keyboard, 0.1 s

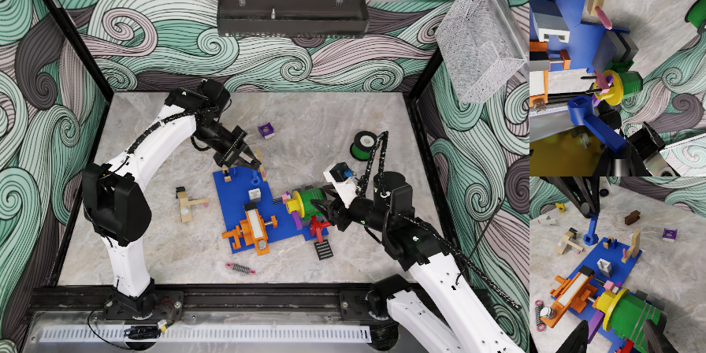R 141 674 313, -68 49 55, 67 9 74, 47. L -19 672 400, 73 65 -23, 62 -47 63, 15. Camera 890, 1 88 48, 100 -1 0

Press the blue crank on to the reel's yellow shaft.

R> a11 r3 w5 k2 q1 j1 z3 L> a5 f1 w2 k1 q2 x15
